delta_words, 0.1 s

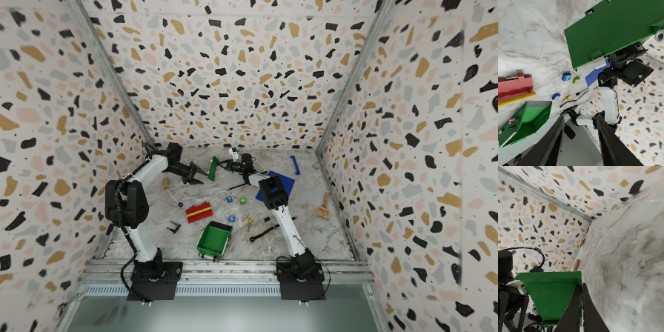R -149 792 679, -97 4 24, 14 90 42, 3. L -199 711 511, 76 65 7, 48 -62 62, 45. Camera 872, 3 76 64, 100 -4 0

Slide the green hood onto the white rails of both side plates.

R down 1 tipaway 0 close 3 L left 11 up 1 away 30 tipnear 6 ccw 8 tipright 3 open 1
